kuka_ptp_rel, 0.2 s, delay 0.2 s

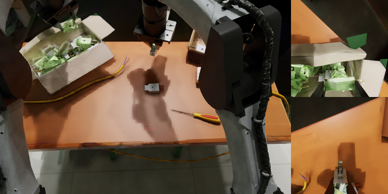R joints 24 136 127 -75 7 45, 451 -51 87, 15 -7 -99, -37 -93 1, 16. L joints -2 134 135 -78 0 -47, 501 206 138, 23 -1 -97, 68 -71 17, 44. Camera 28 3 564, 46 -3 -89, -4 -100 1

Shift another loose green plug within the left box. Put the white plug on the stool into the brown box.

R: PTP_REL {A1 0.05, A2 0.02, A3 0.01, A4 -0.06, A5 -0.11, A6 0.01}
R: GRIP(0.0)
L: PTP_REL {A1 0.00, A2 -0.04, A3 -0.10, A4 0.06, A5 0.00, A6 0.04}
L: GRIP(0.0)
